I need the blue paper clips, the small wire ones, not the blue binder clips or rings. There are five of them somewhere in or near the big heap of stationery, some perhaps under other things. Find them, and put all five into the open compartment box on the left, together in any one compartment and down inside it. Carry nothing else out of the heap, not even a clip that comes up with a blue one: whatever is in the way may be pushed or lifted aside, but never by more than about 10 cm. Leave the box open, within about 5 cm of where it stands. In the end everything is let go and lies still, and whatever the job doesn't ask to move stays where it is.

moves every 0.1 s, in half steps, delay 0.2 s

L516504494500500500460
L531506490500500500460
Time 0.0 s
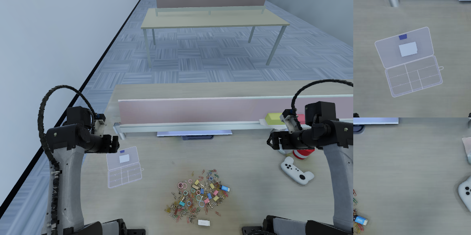C547 R602634341499587548600501501093 L426637340499590544600499503093

L571516473500498500460
L605520457500494500460
L630524444500490500468
L636526440503482499487
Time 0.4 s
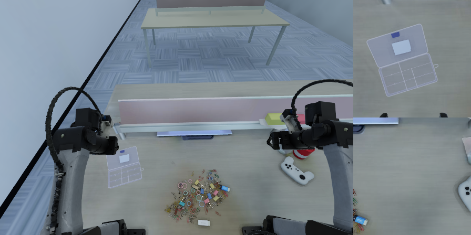C547 R602634341499587548600501501093 L437640337502590543600499498026

L633530441502474501500
L630534444502468501500
L626534449502464501500
L625540451501462503500
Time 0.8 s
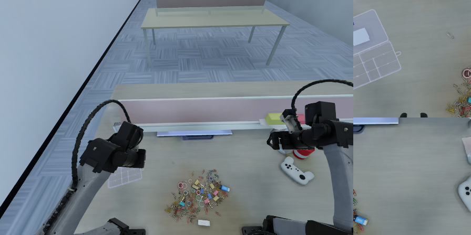C547 R602634341499587548600501501093 L463643327505590542600499491013

L625542451500464504500
L627532451503466503500
L630522453507468499500
L631520451509470495500
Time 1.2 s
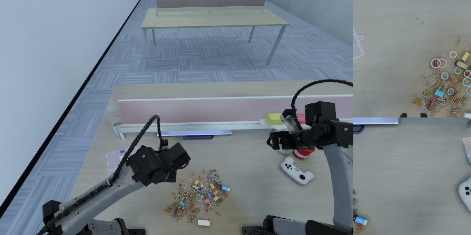C547 R602634341499587548600501501093 L489651317501592540600500496013

L621522453507474494500
L611522458505478494500
L576514472504480495500
L547508484505484498500
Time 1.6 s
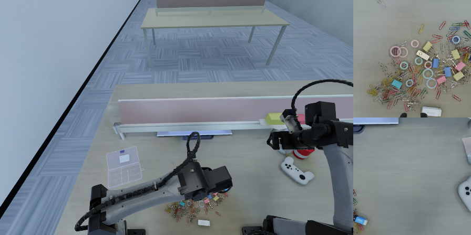C547 R602634341499587548600501501093 L515657307502592540600496504013

L511500494505488502500
L493496501506492505500
L485496504505494509500
L483496503505496509500
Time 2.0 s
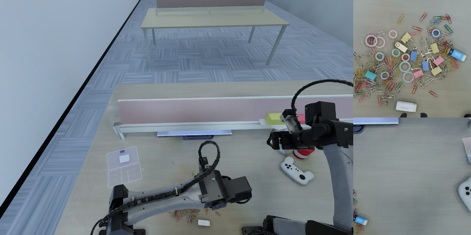C547 R602634341499587548600501501093 L526659304505591540599491510013

L483496503505498509500
L483498503506498511500
L483498503506498511500
L483498503506498511500
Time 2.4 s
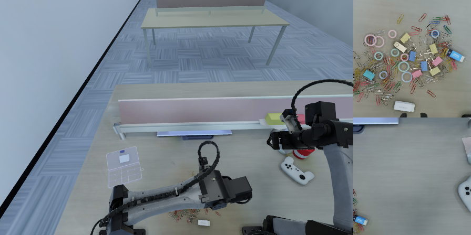C547 R602634341499587548600501501093 L526658304505591541599489511013

L483500503504498511500
L483500503504500511500
L483500503504500511500
L483500503504500511500
L483500503504500511500
L486506511502508516500
L494514519499516522500
L508534541494542517500
L519550561491562509500
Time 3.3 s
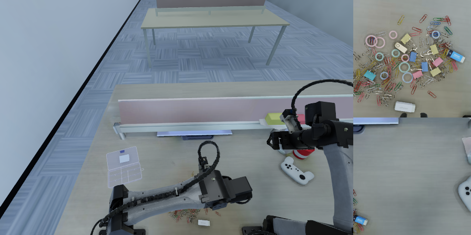C547 R602634341499587548600501501093 L526659304504591541599491510013

L528566576487582505500
L542562578487594499500
L558550572490604493500
L566552569492610494500
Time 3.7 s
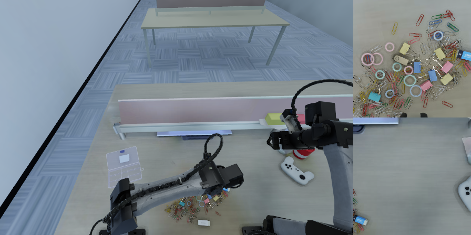C547 R602634341499587548600501501093 L527671316507595532598500481013

L566566569495612502500
L562584567495612511500
L560584566494612519500
L557572565495612522500
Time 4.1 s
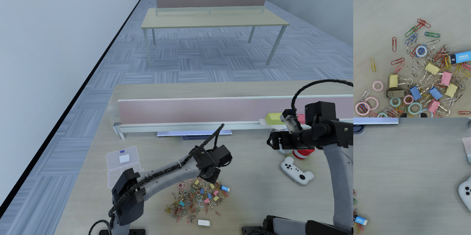C547 R602634341499587548600501501093 L533679326518596522582497442013

L544568554492606527500
L522576538491602535500
L498568514490582533500
L482558496488564527500
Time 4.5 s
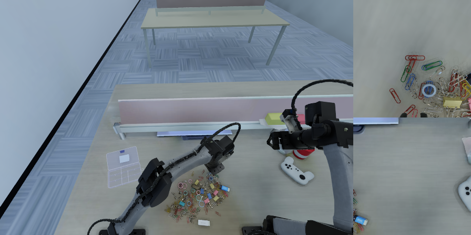C547 R602634341499587548600501501093 L545693341515598512539505408013

L472532485487540520500
L481510489491524511500
L487502494493512506500
L488506492492506503500
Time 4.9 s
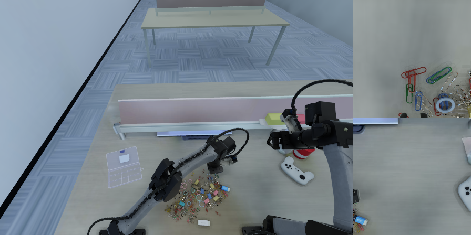C547 R602634341499587548600501501093 L545700341508599507515506401013

L491506496492504503500
L491506496493502501500
L491506496493502501500
L491508496493500501500
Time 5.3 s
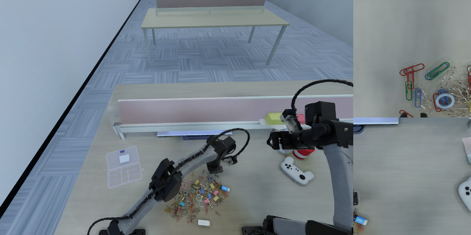C547 R602634341499587548600501501093 L544699340507600506512505401013

L491508496493500501500
L492508494493500501500
L492508494493500501500
L492508494493500501500
L492508494493500501500
L491508496493500501500
L493506497495500502500
L495504498
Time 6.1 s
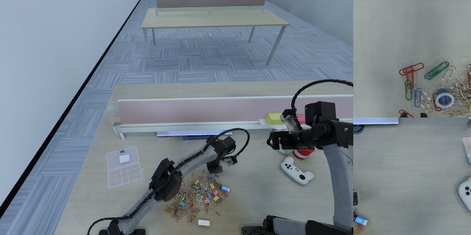C547 R602634341499587548600501501093 L544700340507600505512505401013

L495504496
L495504496
L495504496
L495504496
L495504496
L495504496
L495504496
L495504496
L495504496
L495514496494500504500
L494524495493500506500
L495530496493500506500
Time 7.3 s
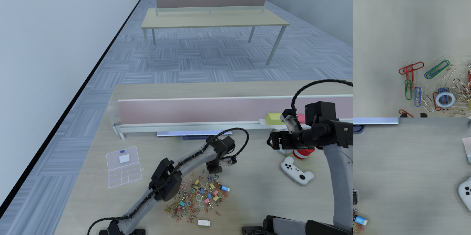C547 R602634341499587548600501501093 L544700340506600504512503401013

L498528499496498505500
L499524502
L499520502497498503500
L499522502
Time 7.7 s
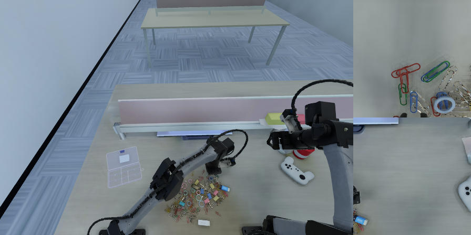C547 R602634341499587548600501501093 L543704339503600501512501401013

L499526502
L499518502
L501514503
L503510503
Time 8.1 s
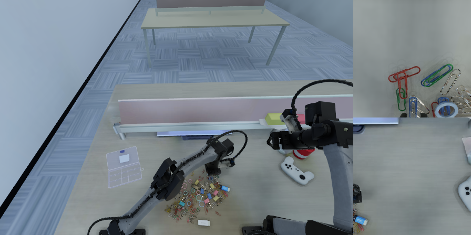C547 R602634341499587548600501501093 L542706339502600500512500401013

L503508503
L503508503
L503508503
L503508503
L503508503
L503508503
L503508503
L503508503
L502506501
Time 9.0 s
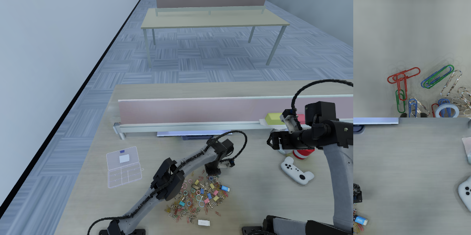C547 R602634341499587548600501501093 L542706339502600500512500401013

L502504501
hold
hold
L500502500
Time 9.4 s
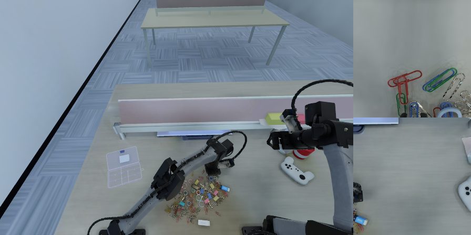C547 R602634341499587548600501501093 L542707339502600500512500401013

L500504500
L498510499499500502500
L496514498498500504500
L496514498
L498510499
L498508499
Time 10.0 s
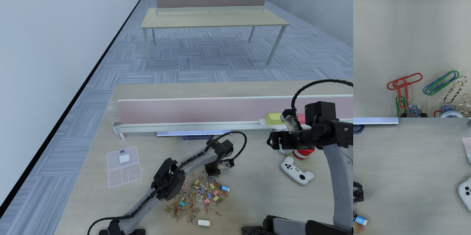C547 R602634341499587548600501501093 L542708339502600500512500401013

L498508499
L498508499
L498508499
L498508499
L498508499
L498508499
L498508499
L498508499
L498508499
L498508499
L498506499
L498504499499500502488
L500502500499500502488
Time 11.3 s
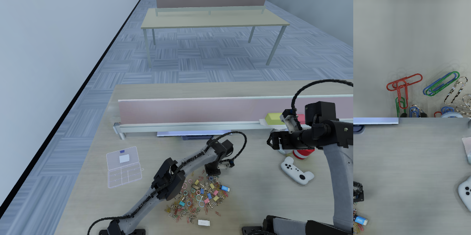C547 R602634341499587548600501501093 L542708339502600500512500401013

hold
hold
hold
L498502499
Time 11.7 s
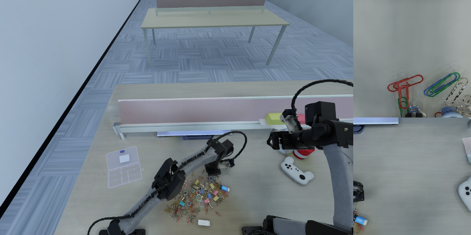C547 R602634341499587548600501501093 L543708340502600500512499401005

L502482501503500497496
L505462502505500494496
L506434505509500489496
L510408507513500482496
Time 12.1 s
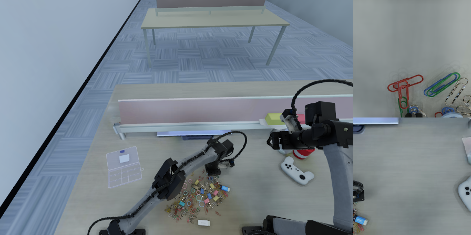C547 R602634341499587548600501501093 L543708340502600500512499401005

L512394508515500481496
L514380508517500477496
L514416508512500483496
L506460505506500492496
L505478502504500495496
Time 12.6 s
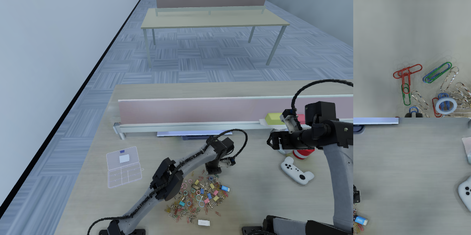C547 R602634341499587548600501501093 L543701340506600503512502401005

L505478502504500495496
L505478504504500495496
L505478504504500495496
L505478502504500495496
L505478502504500495496
L505478502504500495496
L505478504504500495496
L505478504504500495496
L505478502504500495496
L505478502504500495496
L505478504504500495496
L505478504504500495496
L502464505505498494496
L499452506507498494496
L462436512510496491496
L425422517514494489496
L378420524516492488496
L365414543524492480496
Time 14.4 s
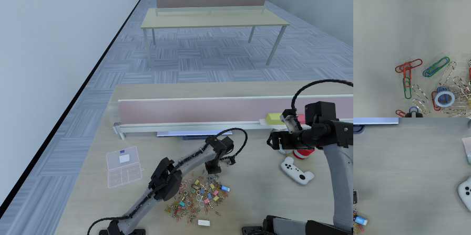C547 R602634341499587548600501501093 L540702339504600501513501401005

L359428551527494479496
L358448548527496484496
L357462546525498487496
L354466542526500490496
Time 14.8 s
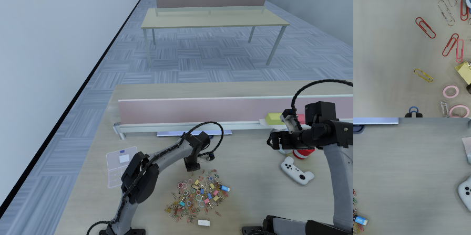C547 R602634341499587548600501501093 L513695342505600504521503402005

L350466541527502493496
L346464541528502495496
L344464540527504499496
L340468536524504504496
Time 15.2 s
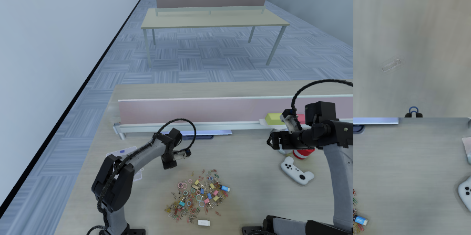C547 R602634341499587548600501501093 L482694347506599511529508405005

L338476530521506507496
L335484525517506512496
L365512514502508510496
L393540505490508509496
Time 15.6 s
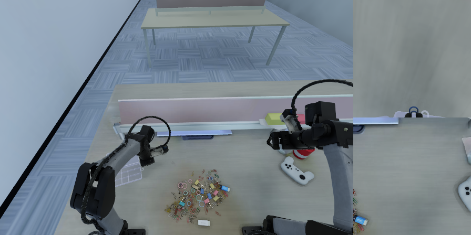C547 R602634341499587548600501501093 L454694351503599516534514407005

L444550497484512506496
L475550491483510503496
L495526496492510503496
L498510499497506501496
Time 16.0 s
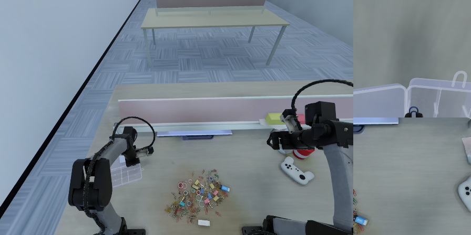C547 R602634341499587548600501501093 L440701351500600508534507406005

L500504500
L500504500499504502496
hold
L499496502
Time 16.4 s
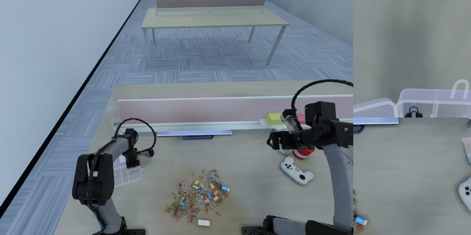C547 R602634341499587548600501501093 L440705350500600503532503405005

L499490502
L498488504
L500488504
L500488504
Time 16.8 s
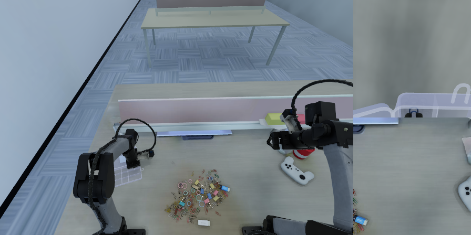C547 R602634341499587548600501501093 L440706350499600502531502405005

L500488504
L498488504
L500488504
L500488504
L500488504
L500488504
L500488504
L500488504504502500514
L500488504504502500508
L501490503504500500505
L501490503
L501490503
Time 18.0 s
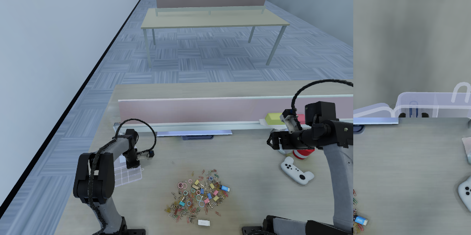C547 R602634341499587548600501501093 L440706350499600502530502405014

L501490503
L501490503
L501462512515500500500
L501436518524500500500
L504432515525500498500
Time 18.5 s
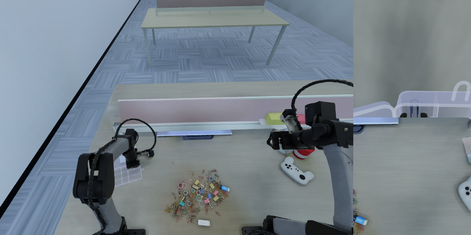C547 R602634341499587548600501501093 L440705351499600504530504405013

L509444510521500498500
L547460499515498496500
L583466491514498493500
L632476480508498488500
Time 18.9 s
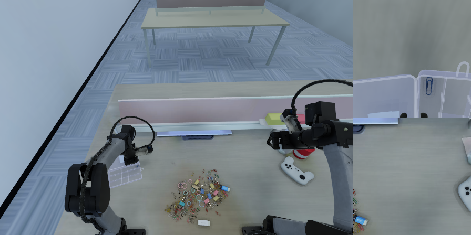C547 R602634341499587548600501501093 L440694353500599517530516406013

L657488472502494486500
L666504467494490484500
L667508465489486484500
L664508470486482487500
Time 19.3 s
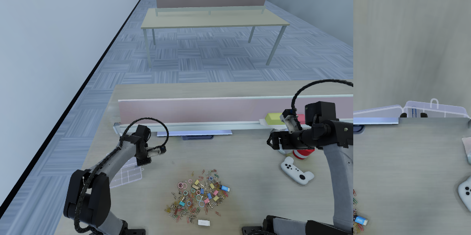C547 R602634341499587548600501501093 L462689350505597522526520405013

L664510472485482489500
L662512470484482493500
L660514466483482494500
L658514465481482498500
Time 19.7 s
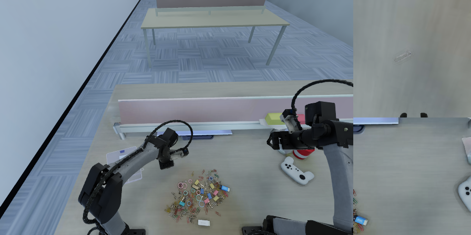C547 R602634341499587548600501501093 L490689345512598519526515405013

L656516464482482501500
L652520463481482503500
L650524459482484505500
L623548461481484513500
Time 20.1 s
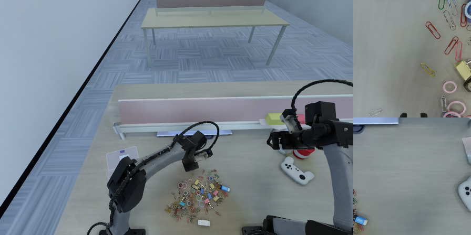C547 R602634341499587548600501501093 L523688340515598514529509405013

L599570461478486519500
L544582469479486523500
L504582476480488524500
L480558480485492519500
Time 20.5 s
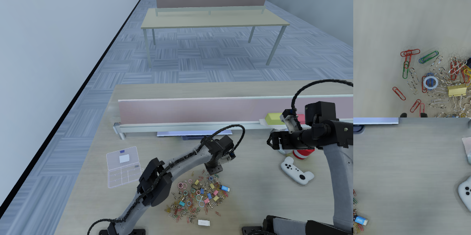C547 R602634341499587548600501501093 L545693336513599509532504405013

L485534489491494511500
L495522496495496506500
L497520497496496505500
L497520497496496505500
